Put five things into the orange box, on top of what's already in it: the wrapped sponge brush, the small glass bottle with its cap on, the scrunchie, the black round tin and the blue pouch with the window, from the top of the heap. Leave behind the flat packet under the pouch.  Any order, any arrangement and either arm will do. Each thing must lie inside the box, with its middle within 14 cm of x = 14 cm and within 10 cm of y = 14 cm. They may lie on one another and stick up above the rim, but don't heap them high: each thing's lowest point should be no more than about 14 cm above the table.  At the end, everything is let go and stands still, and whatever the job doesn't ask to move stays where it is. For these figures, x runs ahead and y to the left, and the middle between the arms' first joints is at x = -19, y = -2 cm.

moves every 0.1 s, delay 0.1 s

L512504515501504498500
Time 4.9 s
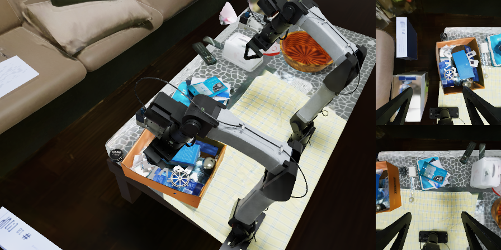C550 R560692498460588525556502583092 L482692387461588528556499583092

L524509530502509497500
L539515548502510492494
L548515556502508488494
L552517559501502485488
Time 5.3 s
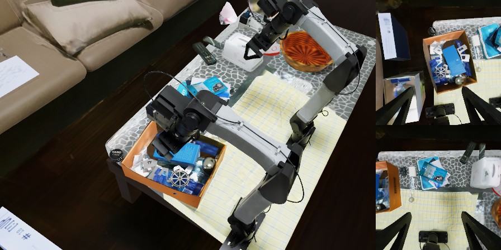C550 R560692498460588525556502583092 L491696399471590533566494575088

L552524559497496482491
L549532559492489481487
L548534558489485482491
L545534557489481487488
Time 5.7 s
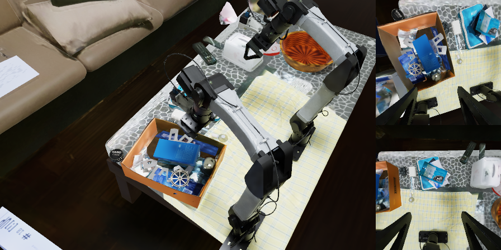C550 R560692498460588525556502583092 L511706420492596528568485572072

L543531558489480491492
L540536556489481495495
L538542556488484498500
L531549547490491500500
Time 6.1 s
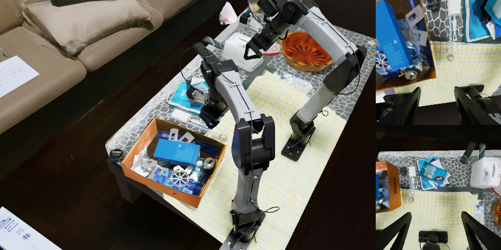C550 R560692498460588525556502583092 L528721439502600509557491582062

L525552542494497502500
L514546527496499503500
L508542515495500503500
L502535505495500502500
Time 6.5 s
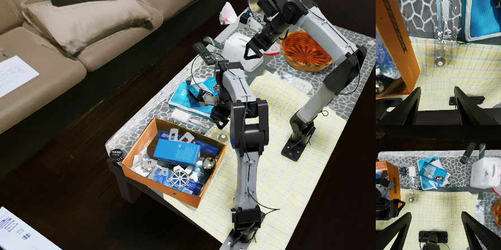C550 R560692498460588525556502583092 L537738451503600501555497584062

L499530501497500502500
L499523499
L499518499
L499512499
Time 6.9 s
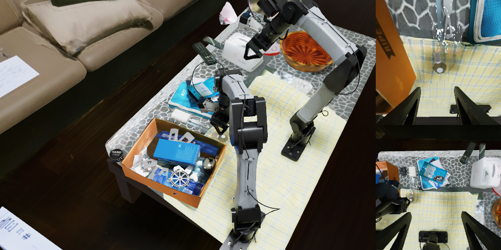C550 R560692498460588525556502583092 L537747452503600499554500584062

L499507500
L499505500
L499504501
L499504501
L499504501
L499504501
L499504501
L499504500
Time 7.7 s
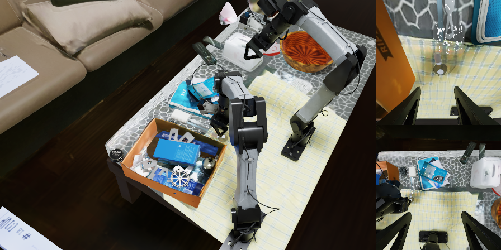C550 R560692498460588525556502583092 L537749452503600498554500584062

L500503500
hold
hold
hold
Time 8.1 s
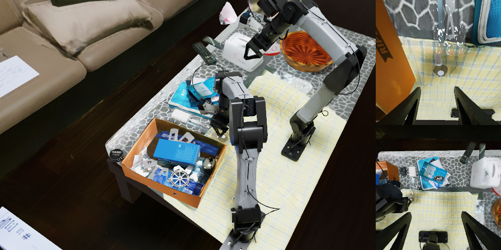C550 R560692498460588525556502583092 L537749452502600498554501584062

L501511502500502501500
L502522504500503501500
L502530502498503500500
L501532499498503500500
L500526499
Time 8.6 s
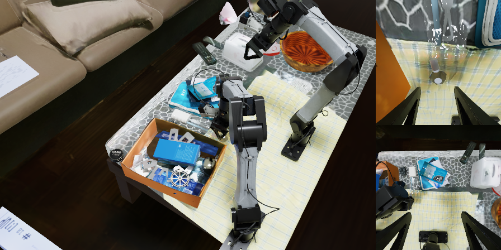C550 R560692498460588525556502583092 L537757453501600499555501583062

L500520498
L500516499
L500515498
L500510498
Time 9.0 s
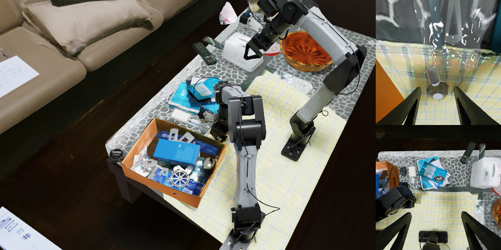C550 R560692498460588525556502583092 L537764453501600499555501583062

L500504498
L500503498499502500495
L500503498499502500495
L500502498499502500492
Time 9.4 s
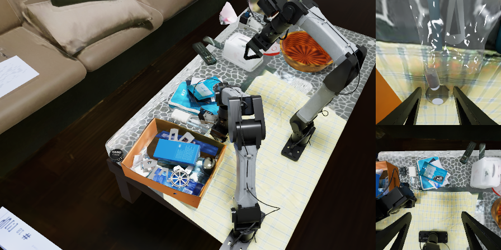C550 R560692498460588525556502583092 L537765453501600499555500583059

L500502497498502500492
L499502497498502500492
L499502498498502500492
L499502498499502500492
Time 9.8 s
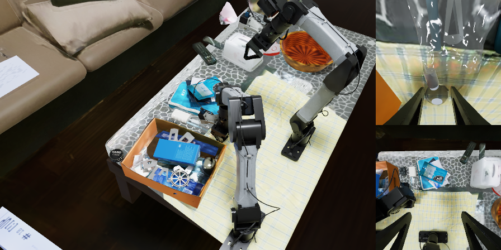C550 R560692498460588525556502583092 L537765454501600499555500583048

L499502498499502500492
L499502497498502500492
L499502497498502500492
L499502497498502500492
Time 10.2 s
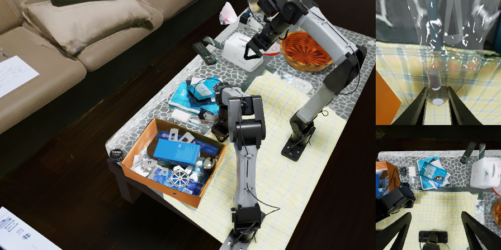C550 R560692498460588525556502583092 L537765454501600499555500583037

L499502498499502500492
L499502498499502500495
L499502498499502500495
L495490491498502500506
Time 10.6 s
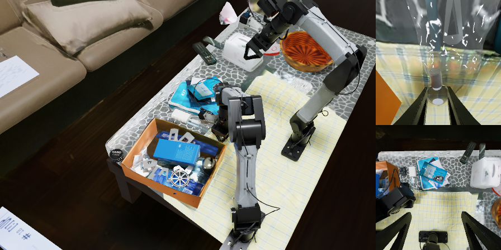C550 R560692498460588525556502583092 L537765454501600499556500583035

L491477484
L489459484500501500500
L488442490504500500500
L483419494509499501500
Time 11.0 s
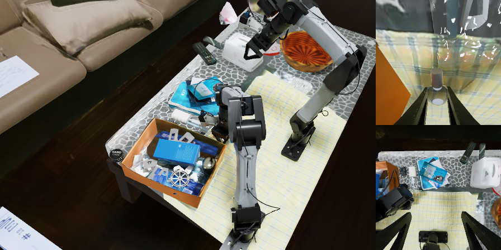C550 R560692498460588525556502583092 L537763447501600490557507582034

L479404496513498501500
L470403486515501502500
L463410474515504502500
L455429458513507503500
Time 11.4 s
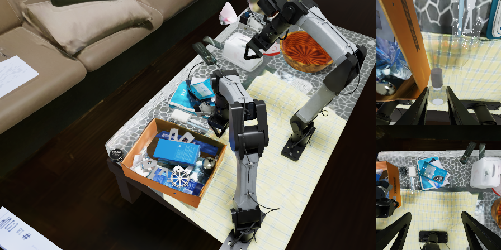C550 R560692498460588525556502583092 L531739441502600493556505583034

L450445449512508504500
L449467439508507503500
L450486430502505502500
L453507432499501500500
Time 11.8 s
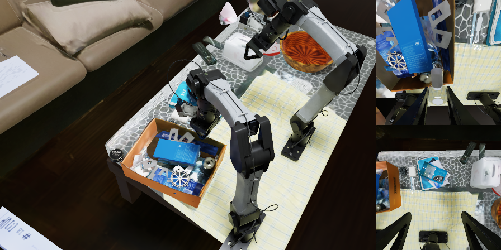C550 R560692498460588525556502583092 L516725427499600502556498583034

L457519435499498500500
L466529449500495500500
L475532462501493501500
L487530478502496501500
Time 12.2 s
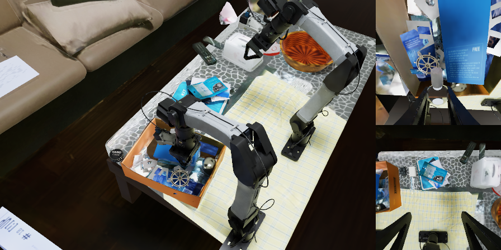C550 R560692498460588525556502583092 L500735404502600497548501588034

L495526488502498501500
L498519495
L499514498
L499511499
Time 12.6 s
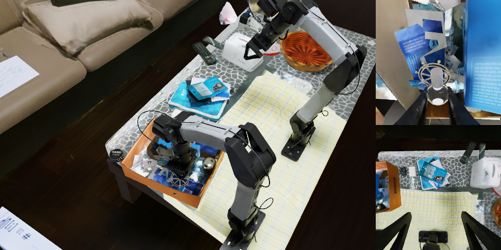C550 R560692498460588525556502583092 L498746400503600497546501589034

L499510499
L499505499
L499502499
L499502499501500500514
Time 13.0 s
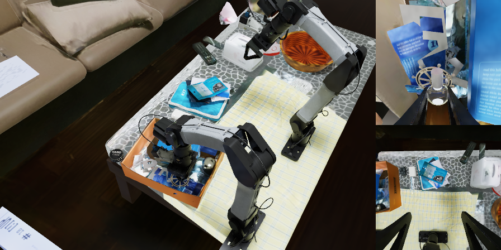C550 R560692498460588525556502583092 L498749400502600498546501589034

L499502499501500500513
L500502500502500500507
L501502501
L501502501
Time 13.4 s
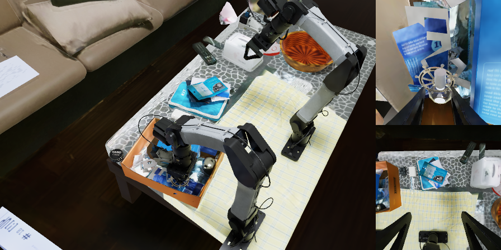C550 R560692498460588525556502583092 L497749399501600496545503589046

L501502501
L501490502
L501478502
L493467506503499499500
L482459513505498502500
L459463526508498505500
L445471531508497506500
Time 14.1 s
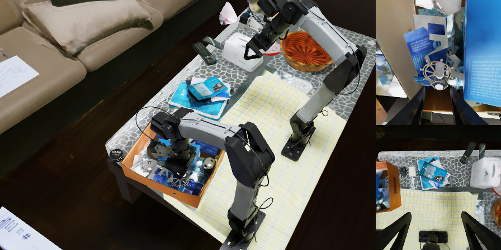C550 R560692498460588525556502583092 L495741401502600495545503589046

L431477535508498507507
L428478536508500508507
L424480536509502510516
L423482536509503511513
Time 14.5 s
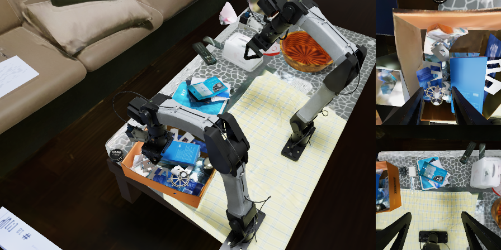C550 R560692498460588525556502583092 L474736414495600501543501590055

L423488534508503511516
L423493534507503511510
L431503529506502509506
L438511524505502508500
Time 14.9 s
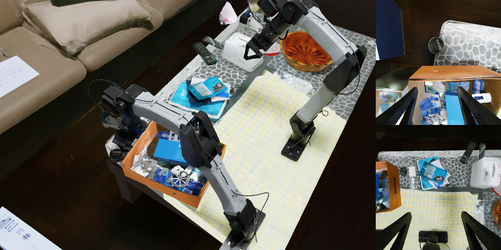C550 R560692498460588525556502583092 L449736427484598509545499590074

L457519514503501505500
L471523506501501502500
L483517501
L487509499501500501500
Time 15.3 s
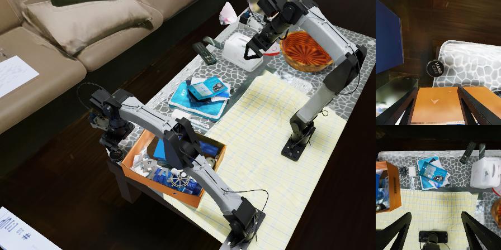C550 R560692498460588525556502583092 L437747433483598509546499589075

L490504496
L492507495500500500500
L492504495
L493503494
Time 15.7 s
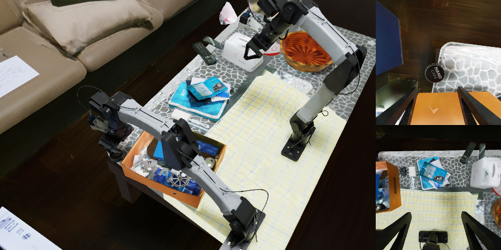C550 R560692498460588525556502583092 L436750434483598509546499589075

L493498495
L493492495
L492490495
L492491495
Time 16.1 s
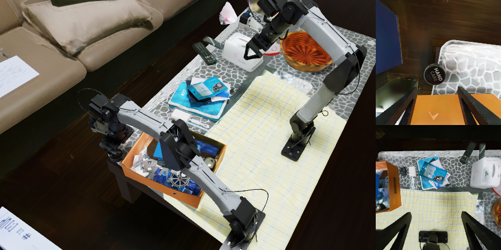C550 R560692498460588525556502583092 L436753434485598508546500589075

L492491495
L492491495
L492491495
L492490495
L492491495
L494492496
L495493497
L496493497
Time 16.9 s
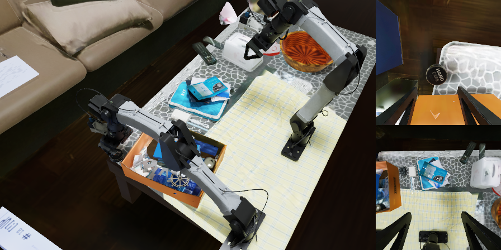C550 R560692498460588525556502583092 L435752433484598509546500589075

L496493498
L496494498
L496494498
L496494497
L496493497
L496494497
L496494497
L496494497
L496494497
L496494497
L496494498
L495505498501500500500
L494516499500500498500
L494526499499500497500
L495533498498500497500
L495526498
L496518497
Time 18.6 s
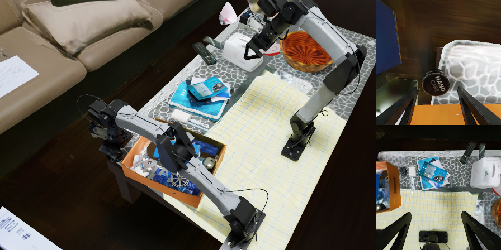C550 R560692498460588525556502583092 L435761434487599507546500589075

L498516496
L499515494
L498508495
L500507494
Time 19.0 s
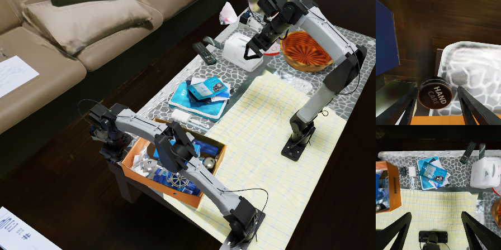C550 R560692498460588525556502583092 L434765434486599507546500589075

L500507494499499498495
L500508494499499498495
L500507494499499498490
L500507494499499498490
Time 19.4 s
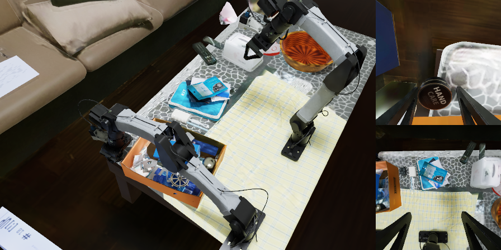C550 R560692498460588525556502583092 L434765435486599508546500589069

L499507493499499499490
L500507494499499499490
L501507495499499498490
L502507496499500498490
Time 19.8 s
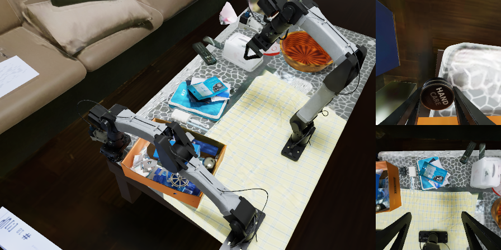C550 R560692498460588525556502583092 L433765434485599508546500589055

L502507497499500498490
L502507497499500498495
L502507497499500498495
L502489497500500499495
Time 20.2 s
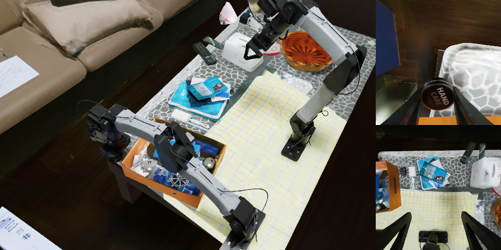C550 R560692498460588525556502583092 L433765434485599508546500589054

L502471496501500500505
L503445497504501504500
L500423499507502510500
L509410495506519510500
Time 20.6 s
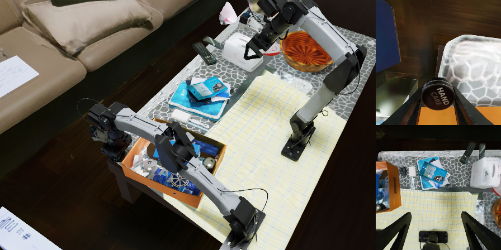C550 R560692498460588525556502583092 L436762432489599505546501589054

L517397491504535510500
L525409488503549509500
L528427487503556508500
L535448484502559505500
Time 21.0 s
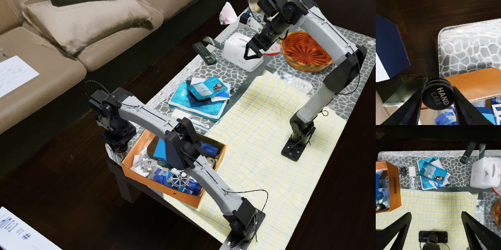C550 R560692498460588525556502583092 L442740428487599508571504570054

L540461482500561502500
L545474482501562500500
L547481482503563499500
L551491480506563499500
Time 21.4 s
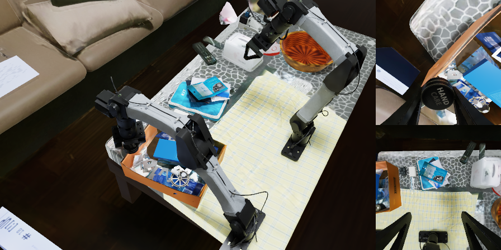C550 R560692498460588525556502583092 L454735421497600508598501520054

L551499479509562500500
L547510482509548500500
L542519485509534500500
L528522492508519500500
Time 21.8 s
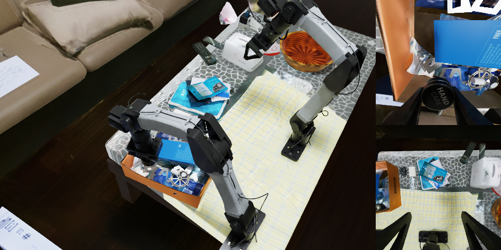C550 R560692498460588525556502583092 L470742412508599509594496466054

L519522497507510500500
L508513502507505501500
L505506503507503501500
L503503504507502501500
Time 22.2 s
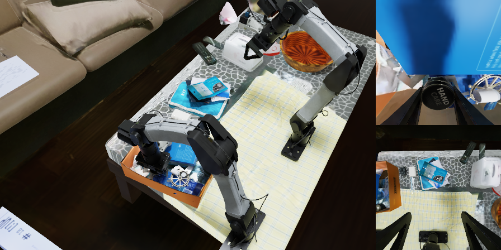C550 R560692498460588525556502583092 L475752409510599508590495456054

L504508502505501500500
L505508502504500499500
L505507501503500498500
L506507501502500497514
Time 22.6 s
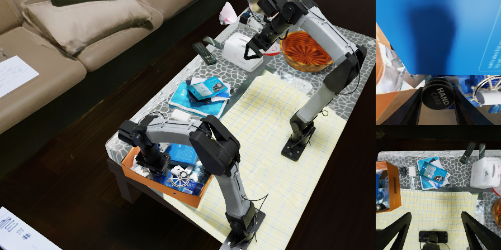C550 R560692498460588525556502583092 L474752410507599512589499455054

L506507501502500497510
L507507500502500497505
L510508499501500496500
L510508499501500496500
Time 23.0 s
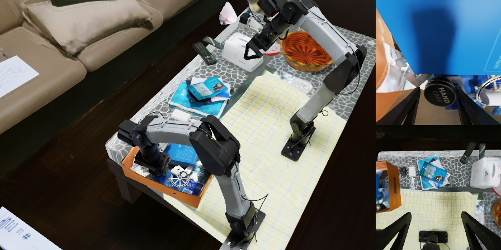C550 R560692498460588525556502583092 L473752411505599513589501455064

L510508499501500496500
L510495499501500496500
L510482498501500496500
L509468508501502497500
L501455521503504501500
L499451548503504507500
